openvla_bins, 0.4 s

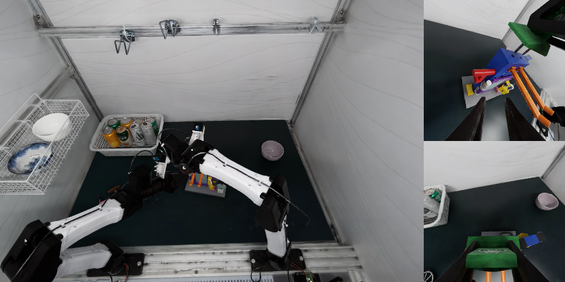R -47 34 780, 15 -20 97, 98 16 -12, 48. L -126 143 815, 72 -22 66, 68 5 -73, 30. Camera 879, -1 -65 -76

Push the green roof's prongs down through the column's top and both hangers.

127 129 128 128 128 126 125 128 128 128 128 128 128 88
